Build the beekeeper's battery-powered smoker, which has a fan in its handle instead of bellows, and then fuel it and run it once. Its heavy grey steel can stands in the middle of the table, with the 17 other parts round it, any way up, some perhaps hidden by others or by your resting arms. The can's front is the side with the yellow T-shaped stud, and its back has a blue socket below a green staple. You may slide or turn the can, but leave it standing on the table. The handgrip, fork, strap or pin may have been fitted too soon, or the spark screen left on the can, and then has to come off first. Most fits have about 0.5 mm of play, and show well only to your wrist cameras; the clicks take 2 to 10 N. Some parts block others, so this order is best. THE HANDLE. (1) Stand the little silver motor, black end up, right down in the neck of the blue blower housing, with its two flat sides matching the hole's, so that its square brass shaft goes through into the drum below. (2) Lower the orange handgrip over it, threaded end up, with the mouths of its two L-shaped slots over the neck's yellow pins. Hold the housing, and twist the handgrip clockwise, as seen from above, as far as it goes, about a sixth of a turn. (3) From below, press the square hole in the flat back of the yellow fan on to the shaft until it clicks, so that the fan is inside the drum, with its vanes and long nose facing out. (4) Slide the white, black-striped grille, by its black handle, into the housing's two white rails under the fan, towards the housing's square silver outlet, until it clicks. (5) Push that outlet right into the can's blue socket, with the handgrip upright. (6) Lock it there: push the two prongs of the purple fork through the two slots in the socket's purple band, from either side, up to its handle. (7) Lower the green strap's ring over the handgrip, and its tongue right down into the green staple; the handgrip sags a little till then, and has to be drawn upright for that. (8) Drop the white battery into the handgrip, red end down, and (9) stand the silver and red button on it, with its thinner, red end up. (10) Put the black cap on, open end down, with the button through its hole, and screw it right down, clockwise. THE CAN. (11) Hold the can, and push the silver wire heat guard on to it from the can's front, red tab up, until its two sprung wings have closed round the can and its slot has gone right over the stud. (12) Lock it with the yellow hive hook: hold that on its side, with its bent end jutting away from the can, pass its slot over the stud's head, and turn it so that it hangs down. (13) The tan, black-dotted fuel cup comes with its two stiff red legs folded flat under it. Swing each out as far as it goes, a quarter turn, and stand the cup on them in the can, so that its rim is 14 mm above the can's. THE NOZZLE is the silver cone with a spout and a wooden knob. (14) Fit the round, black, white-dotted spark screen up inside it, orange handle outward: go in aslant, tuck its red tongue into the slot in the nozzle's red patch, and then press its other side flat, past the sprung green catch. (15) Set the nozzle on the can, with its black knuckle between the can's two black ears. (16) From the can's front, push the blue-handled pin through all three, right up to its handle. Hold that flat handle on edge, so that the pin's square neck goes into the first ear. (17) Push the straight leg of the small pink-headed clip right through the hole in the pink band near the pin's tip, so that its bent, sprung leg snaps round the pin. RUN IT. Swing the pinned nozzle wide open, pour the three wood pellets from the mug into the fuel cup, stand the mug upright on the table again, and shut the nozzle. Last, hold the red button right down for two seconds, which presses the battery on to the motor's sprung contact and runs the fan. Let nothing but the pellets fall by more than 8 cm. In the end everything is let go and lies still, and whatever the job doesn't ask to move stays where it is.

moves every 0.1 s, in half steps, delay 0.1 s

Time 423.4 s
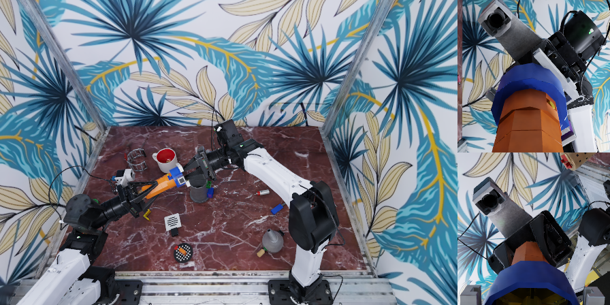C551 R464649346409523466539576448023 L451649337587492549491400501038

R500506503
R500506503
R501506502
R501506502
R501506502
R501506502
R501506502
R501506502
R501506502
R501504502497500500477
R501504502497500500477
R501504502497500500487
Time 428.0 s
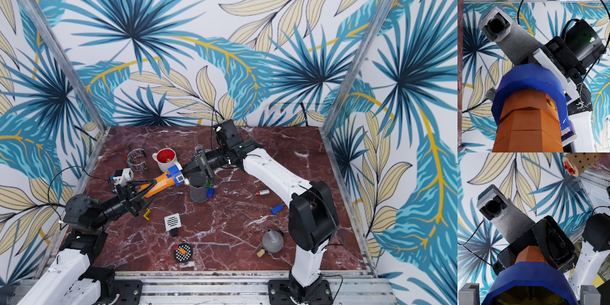C551 R463649348408524469538575446014 L450649338585492552491400501038

R484506477 L507500492
R483506475 L507500492
R481508474 L507500492
R477508472 L507500492
R477508472 L507500492
R479506474498494501490 L507500492
R480506472498494501490 L508500491
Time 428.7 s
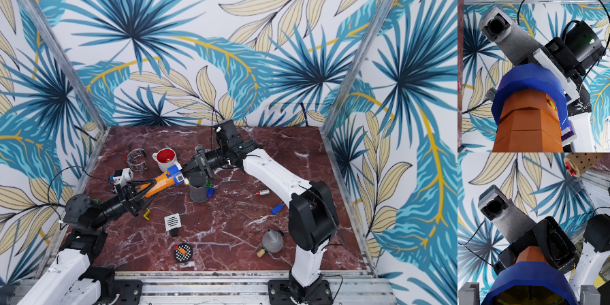C551 R462649348408524469538575445014 L450649338585492552491400501038

R479506471500494500490 L508500491
R480506470500494500490 L508500491501506502490
R480504470500494500490 L508498491501506502490
R482504471500494500490 L510498490501506502490
R482504471500492500490 L510498490501506502490
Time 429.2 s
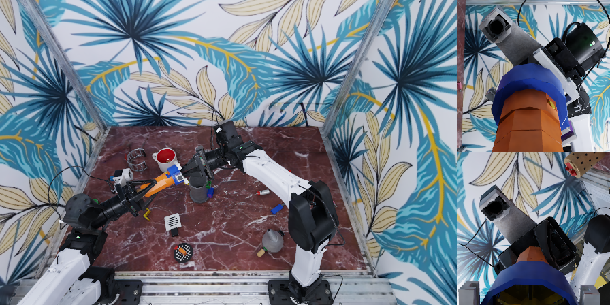C551 R462650348408523469537575445014 L450650338585493553491400502038

R482502471500492500490 L510496490503506500490
R482502471500494500490 L511496491503506500490
R482502471500494500490 L511496491503506500490
R482502471500494500490 L509496492503506500490
R482502471500492500490 L511496491503506500490
R487502477500494500490 L510496490503506500490
R492502483 L511496491503506500490
R497502490 L511496491503506500490
R499502496500496500490 L511496491503506500490
R503500500 L508496491503506500490
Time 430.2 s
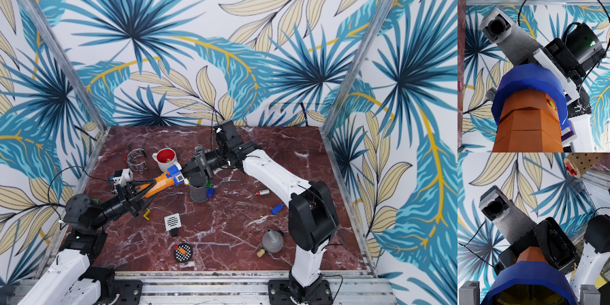C551 R462650348408524469538575445014 L450650338585493553491400502038

R505500506 L508496491503506500490
R508502509 L507496492503506500490
R510500512498500501490 L507496492503506500490
R512500518 L507496492503506500490
R514500520 L507496492
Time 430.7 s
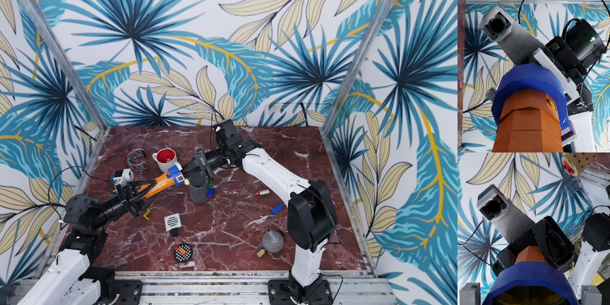C551 R462650348408524468539574445014 L450650338585493552491400502038

R512500518 L507496492
R512500518 L505498493
R511502520 L505498493
R509500518 L503498495
R509500518 L503498495
